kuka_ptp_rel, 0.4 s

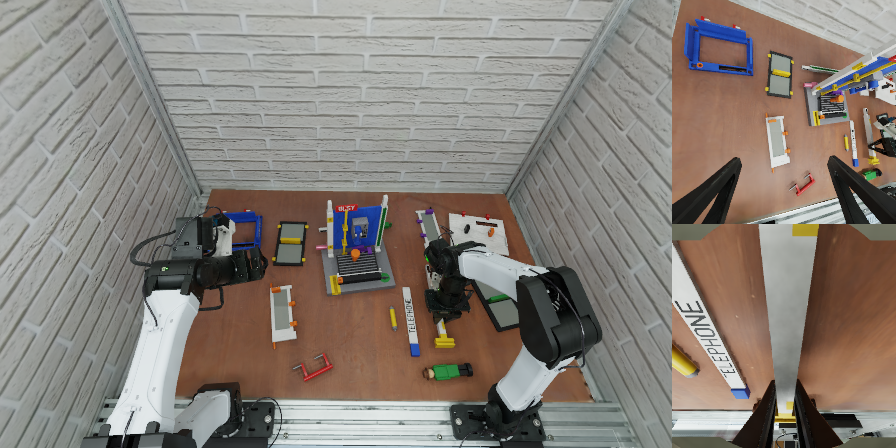R joints 19 101 61 -61 -3 17, 236 -217 39, -21 -1 -98, 1 -100 0, 16. L joints 4 62 64 -57 16 -9, 273 274 239, 56 -25 -79, 3 -95 32, 88. Camera -121 68 897, 62 0 -78, 1 -100 1

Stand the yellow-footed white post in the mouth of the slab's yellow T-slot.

R: PTP_REL {A1 0.10, A2 -2.73, A3 0.59, A4 0.64, A5 -4.21, A6 -3.26}
R: GRIP(0.0)
L: PTP_REL {A1 -4.87, A2 1.46, A3 -9.76, A4 12.05, A5 7.09, A6 -7.46}
